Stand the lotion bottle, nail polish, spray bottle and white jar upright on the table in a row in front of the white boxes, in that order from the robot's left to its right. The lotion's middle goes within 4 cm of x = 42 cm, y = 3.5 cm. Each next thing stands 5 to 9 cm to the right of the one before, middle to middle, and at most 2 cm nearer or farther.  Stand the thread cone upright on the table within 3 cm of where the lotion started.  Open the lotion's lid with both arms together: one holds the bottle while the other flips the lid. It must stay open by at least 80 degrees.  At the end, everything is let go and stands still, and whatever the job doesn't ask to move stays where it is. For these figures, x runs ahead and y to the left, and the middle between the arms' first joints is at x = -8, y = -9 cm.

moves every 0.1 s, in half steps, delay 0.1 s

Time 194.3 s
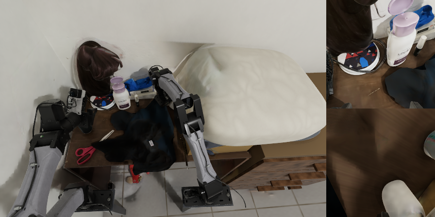C557 R512703389522597510583476551000 L427656350519555582597502476056

R501502496
hold
hold
hold
hold
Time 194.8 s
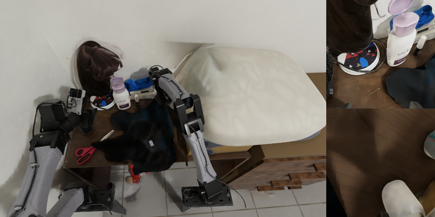C557 R512703389522597510583476551000 L427656350519555582597502476056

hold
hold
hold
hold
hold
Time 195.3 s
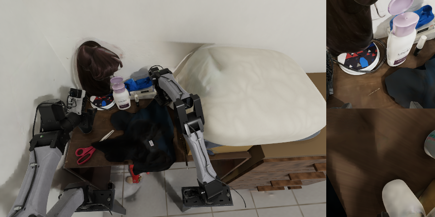C557 R512703389522597509582476551000 L427656350519555582597502476056

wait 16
R496494499
R495488496
R489474496
R484458497
R479442500
R477438499
R477440493508506502500
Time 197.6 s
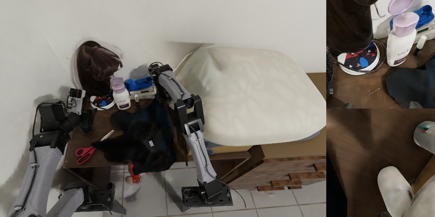C557 R512693389522597510583476551000 L427656350519555582597502476056

R477450486510508503500
R473458485512518508500
R466444493520528515500
R451440503528542524500
R437446507529554528500
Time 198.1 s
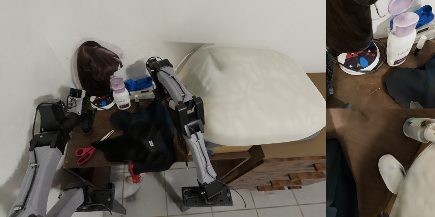C557 R509685386519597514589477540000 L427656350519555582597502476056

R423462511529562533500
R415472516529566535500
R412492518526570536500
R410502523524572537500
R411526528522574537500
